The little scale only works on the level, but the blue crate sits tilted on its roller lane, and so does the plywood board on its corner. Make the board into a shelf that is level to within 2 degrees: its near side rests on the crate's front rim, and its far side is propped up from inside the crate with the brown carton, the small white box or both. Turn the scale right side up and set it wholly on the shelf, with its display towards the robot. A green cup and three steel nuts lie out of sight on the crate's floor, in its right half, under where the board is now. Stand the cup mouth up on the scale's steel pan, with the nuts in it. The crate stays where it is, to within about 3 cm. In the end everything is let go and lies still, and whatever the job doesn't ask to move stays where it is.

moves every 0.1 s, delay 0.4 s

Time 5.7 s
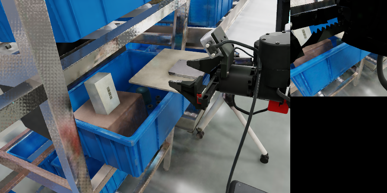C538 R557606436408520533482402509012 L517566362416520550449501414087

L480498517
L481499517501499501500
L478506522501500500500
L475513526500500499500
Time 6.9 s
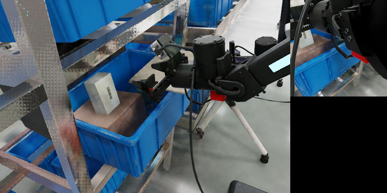C538 R558605436408523532479403508012 L499583382418529550448500414087

R502472506500503506490 L486514516
R507471509500503506490 L484508515501499501500
R513465511500503507490 L478509518
R514460513501504509490 L477515518501499500500
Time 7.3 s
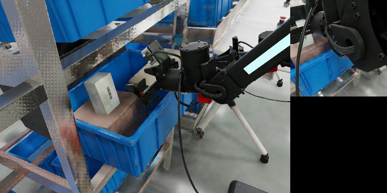C538 R560599436408523531478403507012 L494591388419531550448500415087

R510465510501503508490 L478512516
R507473508501502506490 L478506515
R505476507501502506490 L480504513
R503478506500502507490 L484505509
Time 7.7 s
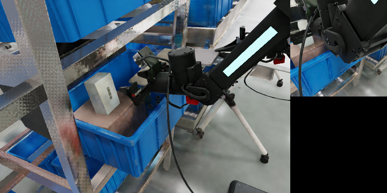C538 R566590439408521533481402507012 L488596393419532549448500415087

R500481504500501507490 L486503507
R497483503500501507490 L487502506
R496484503500501506490 L488502506
R496483503500502507490 L488503506
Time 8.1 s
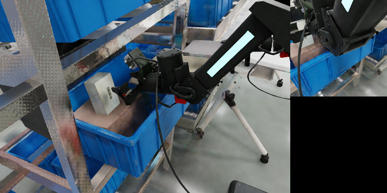C538 R569586441408520534481402507012 L483598397419531549448500414087

R496483503500502507490 L489503506
R496482503500502508490 L489503506
R496484503500502507490 L490502506
R497489502500501504490 L493502504
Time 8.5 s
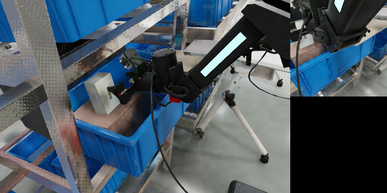C538 R570587441408521534480402507012 L480599399419531549449500414087

R499495501 L495501502
L495501502
L495501502
L496501502
